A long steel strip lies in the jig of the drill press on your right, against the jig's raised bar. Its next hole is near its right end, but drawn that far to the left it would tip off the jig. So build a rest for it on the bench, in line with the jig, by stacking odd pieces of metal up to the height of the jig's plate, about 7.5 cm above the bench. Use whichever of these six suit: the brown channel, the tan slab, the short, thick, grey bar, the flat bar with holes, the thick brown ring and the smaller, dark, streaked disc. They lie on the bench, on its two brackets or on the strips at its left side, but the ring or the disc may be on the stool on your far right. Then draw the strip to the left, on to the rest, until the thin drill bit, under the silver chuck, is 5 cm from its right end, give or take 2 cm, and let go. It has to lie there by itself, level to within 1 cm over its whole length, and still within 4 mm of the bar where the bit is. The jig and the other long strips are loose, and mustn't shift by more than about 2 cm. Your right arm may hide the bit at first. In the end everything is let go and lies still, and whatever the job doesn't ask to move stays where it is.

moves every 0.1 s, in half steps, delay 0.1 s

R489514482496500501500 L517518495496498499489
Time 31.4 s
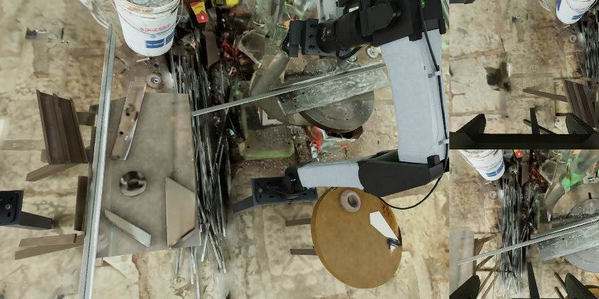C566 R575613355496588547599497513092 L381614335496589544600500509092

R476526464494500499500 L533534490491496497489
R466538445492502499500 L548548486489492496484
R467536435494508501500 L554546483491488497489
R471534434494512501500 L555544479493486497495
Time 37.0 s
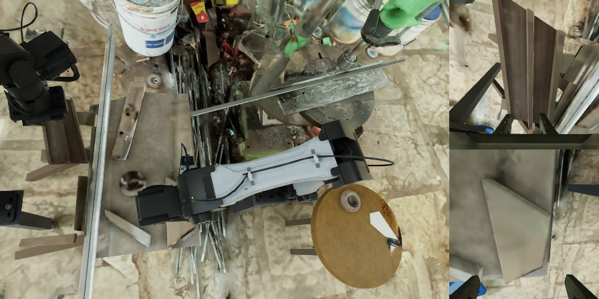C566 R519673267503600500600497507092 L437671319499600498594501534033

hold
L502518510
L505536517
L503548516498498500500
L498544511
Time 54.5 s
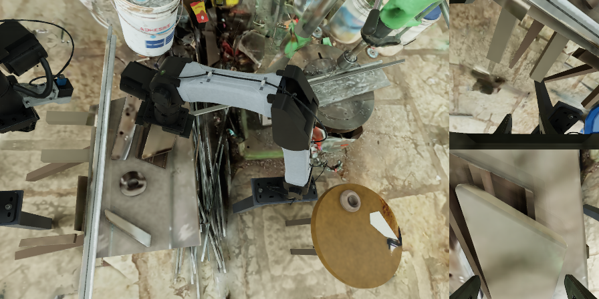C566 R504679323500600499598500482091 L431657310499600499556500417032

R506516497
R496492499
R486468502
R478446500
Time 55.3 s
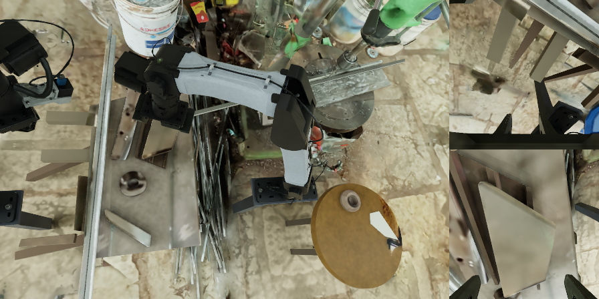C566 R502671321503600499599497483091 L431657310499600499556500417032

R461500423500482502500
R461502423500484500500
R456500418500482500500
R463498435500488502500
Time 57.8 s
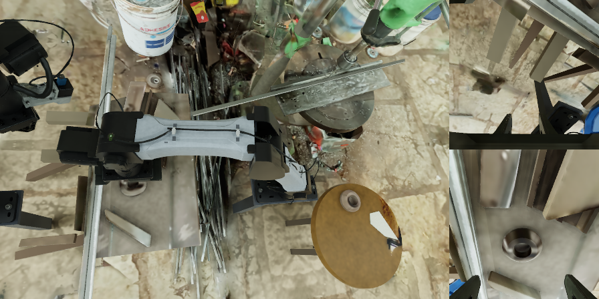C566 R486672287502600500599498514091 L431657310499600499556500417032

hold
hold
hold
R504522497
R507542493
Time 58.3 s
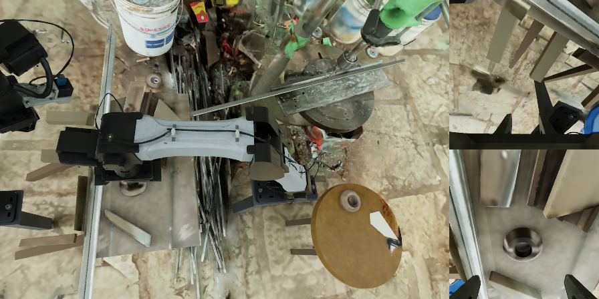C566 R486672287502600500599498513091 L431657310499600499556500417032

R515562491
R523562492
R522550496
R518534499
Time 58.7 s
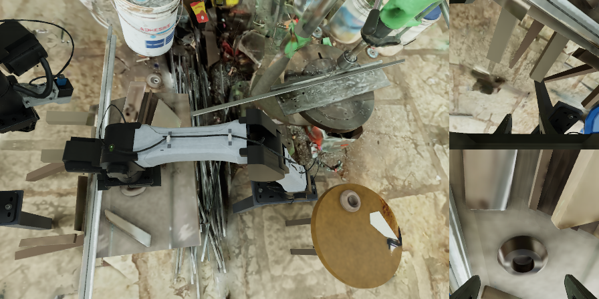C566 R487681286502600500599498514091 L431657310499600499556500417032

R514526500
R510522498
R510524498
R510524500
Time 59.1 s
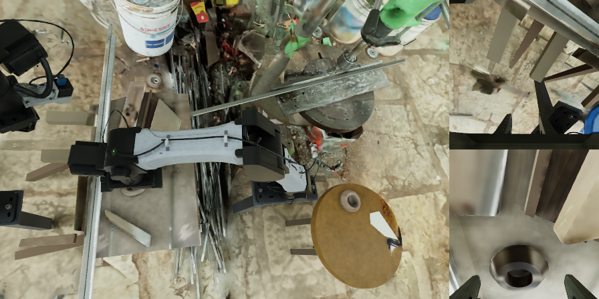C566 R487685286502600500599498513091 L431657310499600499556500417032

R512526500
R506522501
R502518500
R500514500
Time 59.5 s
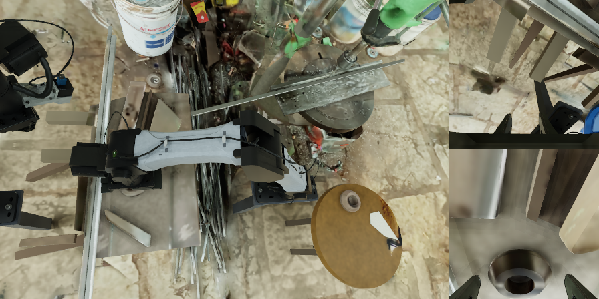C566 R487687286502600500599498513091 L431657310499600499556500417032

R498506500
R498504500
R498504500
hold
hold
hold
hold
R502504500
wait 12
R502502500500498500460
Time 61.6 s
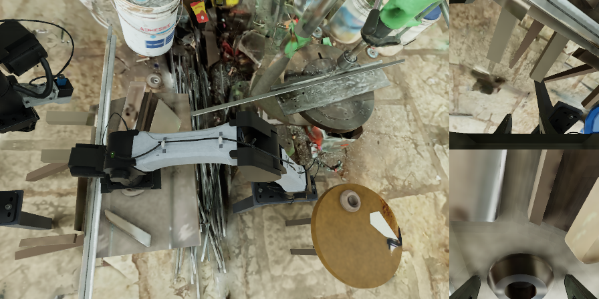C566 R487688286502600500599498513091 L431657310499600499556500417032

R502502500500498500460
R504502499500500498460
R506502499500500498460
R504502501500500498460
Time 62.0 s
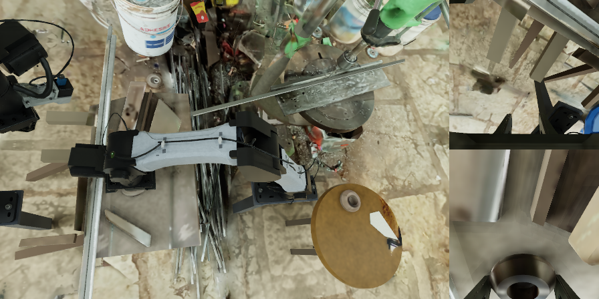C566 R486688286502600500599498513067 L431657310499600499556500417032

R504502499500500498460
R504480499
R502458500
R498430500
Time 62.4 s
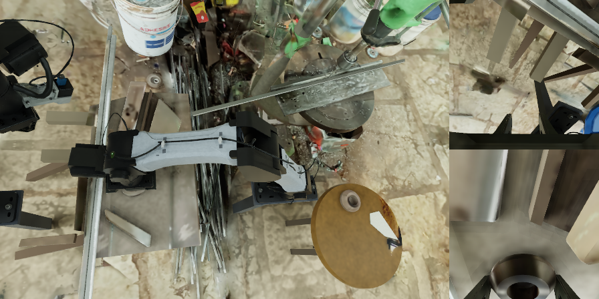C566 R488687286504600500599496513067 L431657310499600499556500417032

R482404501499500508490
R476390514498502514490
R482388527499504516490
R496408551499510516490
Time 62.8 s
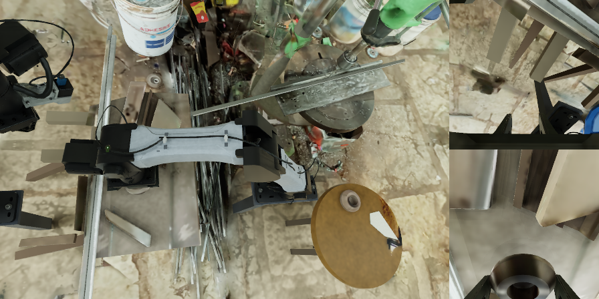C566 R490679286510600500599490513067 L431657310499600499556500417032

R504420574499514518490
R509426578501514518490
R519436580501514518490
R523448579501514516490
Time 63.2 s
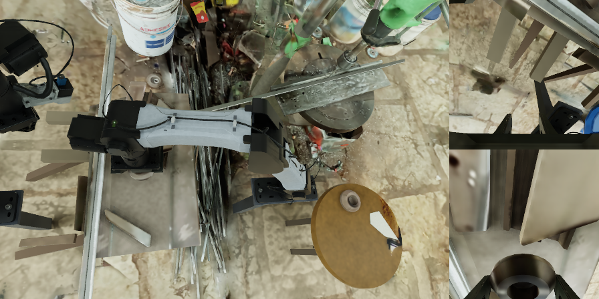C566 R492675295510600499599491506068 L431657310499600499556500417032

R526456585503514516490
R527458591503516516490
R527456587503514516490
R524454581503514516490
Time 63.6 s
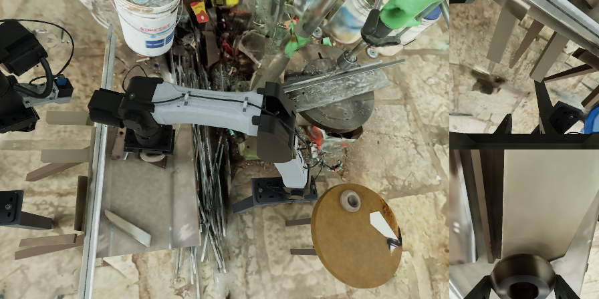C566 R498676308510599497599490497068 L431657310499600499556500417032

R514454560505508515490
R509456551505506515490
R507460543505506515490
R507460543505506515490
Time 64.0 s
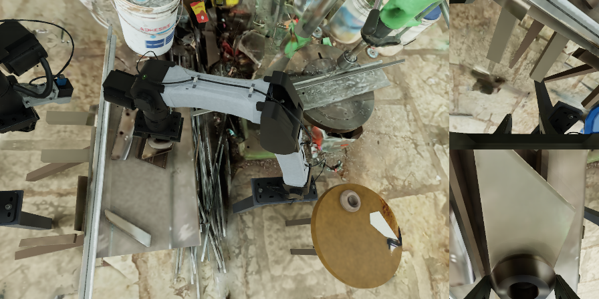C566 R502677316510599496599490492068 L431657310499600499556500417032

R507458541505506515490
R501460532505504515490
R498466523507502515490
R497472517507502515490
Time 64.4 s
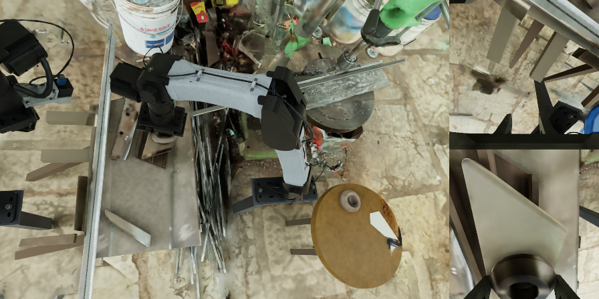C566 R503677320509600496599491489068 L431657310499600499556500417032

R499478516504502513490
R501482516504502512490
R501484516504502510490
R501482516503502508490
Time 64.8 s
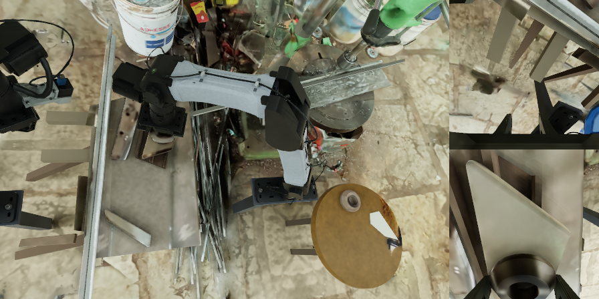C566 R503678320506600497599494489068 L431657310499600499556500417032

R501482516503502508490
R501482516503502508490
R501482516503502506490
R501482516503504506490
R501482516503504508490
R500482514503502506490
R502482510
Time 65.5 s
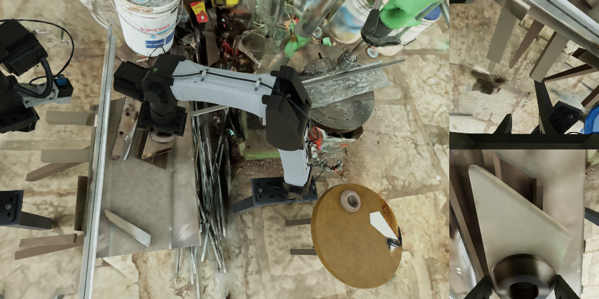C566 R503678321504600497599495489068 L431657310499600499556500417032

R499482504
R498484500
R496484501
R498486500
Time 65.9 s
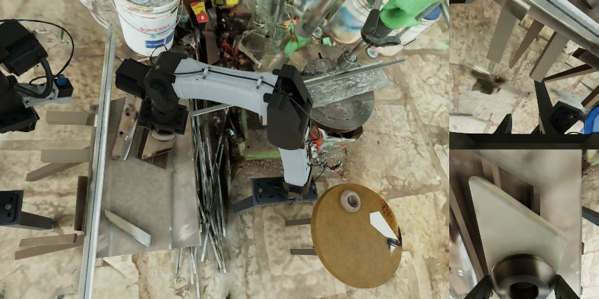C566 R503677322504600497599496488068 L431657310499600499556500417032

R498492500
R498496500
hold
hold
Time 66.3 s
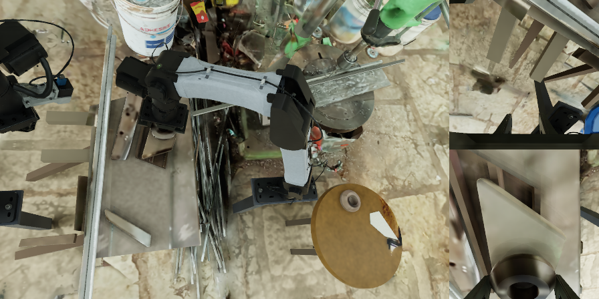C566 R503676323503600498599497488068 L431657310499600499556500417032

R501504496
R503510493
R507516495
R507522495
R506516497
R504510497
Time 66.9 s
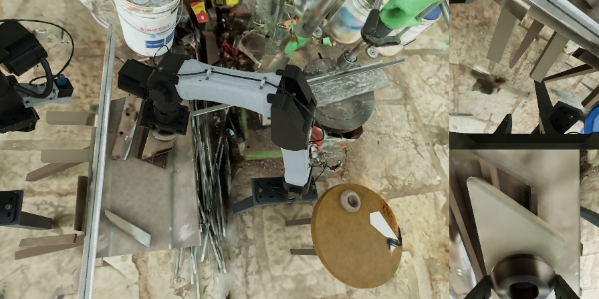C566 R504678322503600498599497488068 L431657310499600499556500417032

R502506498500502500526
R502506498500502500526
R502506498500502500522
R502508500
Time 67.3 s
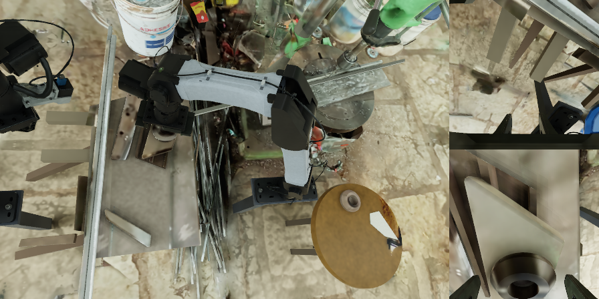C566 R504677322502600498599497488092 L431657310499600499556500417032

R502510500
R502506500
R502506498
R502506500
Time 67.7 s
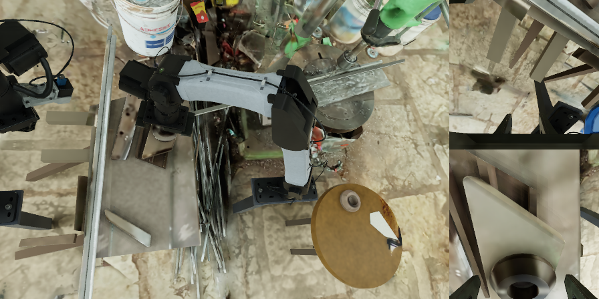C566 R504678322502600498599497488092 L431657310499600499556500417032

R492484503
R487462506
R483432509500500502500
R482420511501498504500
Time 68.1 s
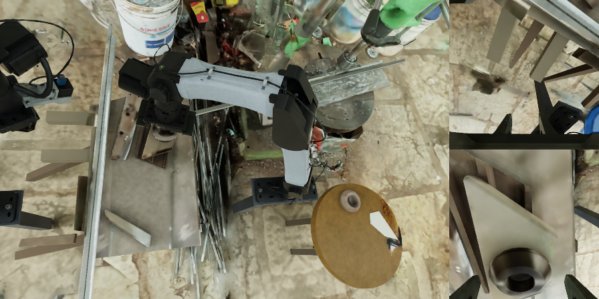C566 R504674322504600498599496488092 L431657310499600499556500417032

R487442508
R498448511501486506500
R512448512501478504500
R528452520501464504500
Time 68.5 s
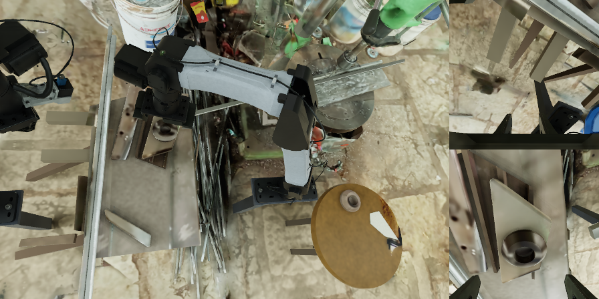C566 R504666322504600498599496490092 L431657310499600499556500417032

R531454529502454510500
R542466532502446510483
R553484526499442504483
R551494524498438502474
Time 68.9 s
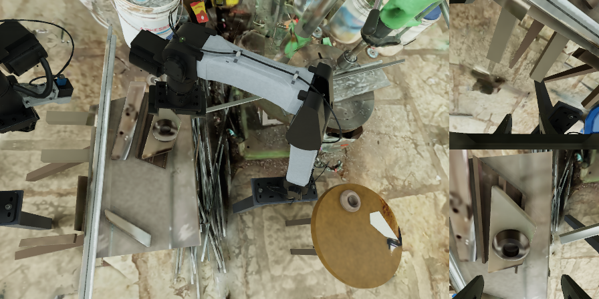C566 R511660326501600499600499509080 L431657310499600499556500417032

R548494522498436502482
R548492522499436504474
R548490522499436506482
R548490522497436507491
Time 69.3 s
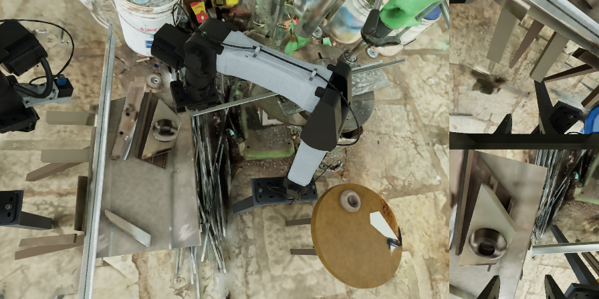C566 R520659331501600499593499535045 L431657310499600499556500417032

R546490521497436505500
R546492519497436505500
R545494517497436507500
R545494517497436507500 L516504485500508500505
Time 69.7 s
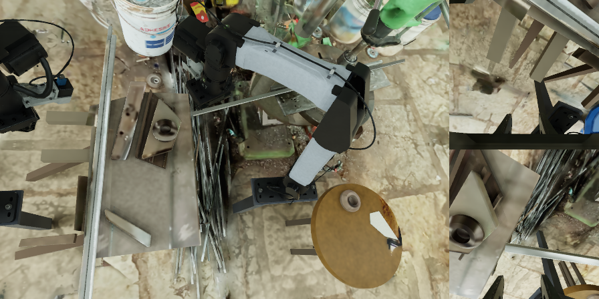C566 R529658335501600499580500560041 L431657310499600499556500417032

R543492517497436507500 L532508472500516500505
R539494516495438507500 L547512454498526502507
R535494512495442507500 L557518444498530502505
R528496508495450507500 L552520447498528502500
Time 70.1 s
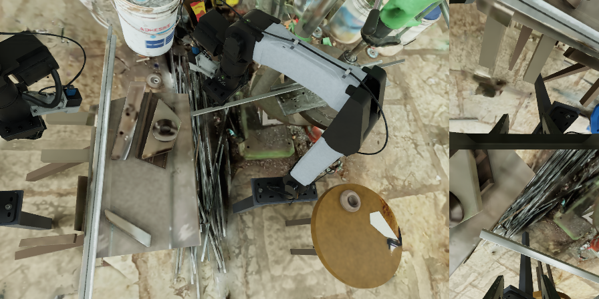C566 R538657339500600499562501579041 L436657305499600499546500411040

R525496506495452509500 L550524445498528502505
R528494508495452509500 L551526441497528505505
R526494508495456509500 L545528442497526505500
R526494508495454509500 L547528441497526505505
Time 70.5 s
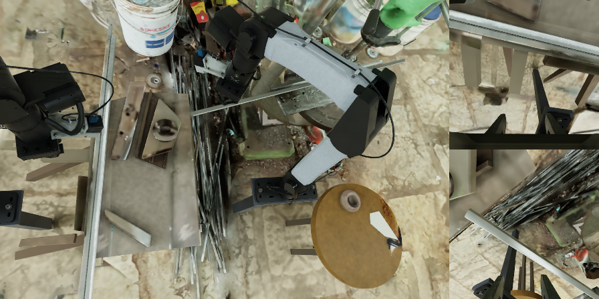C566 R544657342499600499544501590041 L446659297499600500529500404045

R528496508495454507500 L551526441499528504505
R525496506495456507500 L548524445499528504500
R525496504495454507500 L552520447500528502505
R529496503495454509500 L560514447502530498505
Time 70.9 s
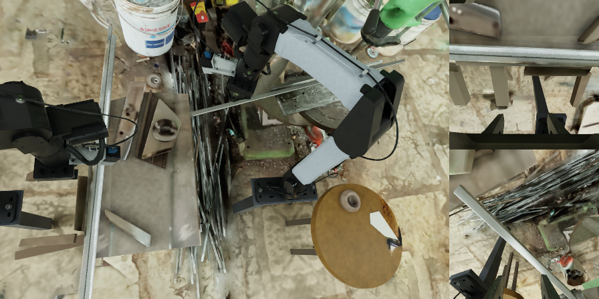C566 R549656345498600499527501596041 L454663288496600499511499401051

R527496504495456509500 L561508451502528498500
R527496504493456507500 L562508449502530498505
R527496504493454507500 L566510446502532498505
R525496504495456509500 L562510449500530498500
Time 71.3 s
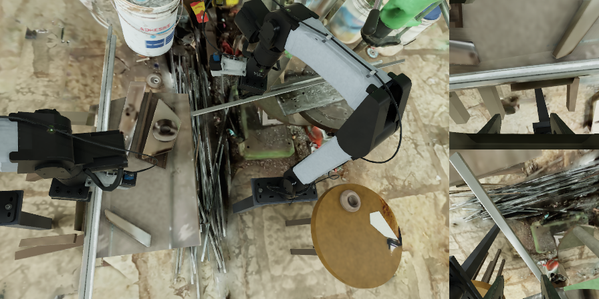C566 R555655348497600499509501600041 L463665279496600499494499400058

R525496504495454509500 L562510447500532498500
R527494504495452509500 L564510445500536498500
R525496502493456509500 L562510447502536498500
R523496502495458509500 L556512450502534498500
